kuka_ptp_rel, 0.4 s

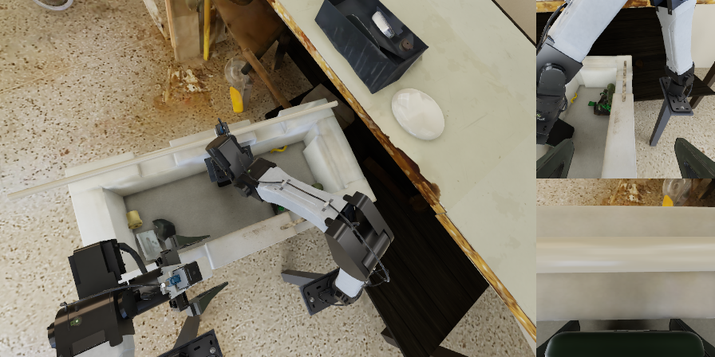R joints 26 116 77 -20 15 22, 457 -58 238, 56 -2 -83, -1 -100 2, 82. L joints 0 72 60 -74 71 87, 200 72 443, 2 -95 -32, -100 -2 -1, 91. Camera 203 69 993, 20 -28 -94, -38 -91 19

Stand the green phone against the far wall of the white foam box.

R: PTP_REL {A1 -0.12, A2 0.11, A3 0.12, A4 -0.13, A5 -0.19, A6 -0.04}
R: GRIP(70.1)
L: GRIP(92.2)
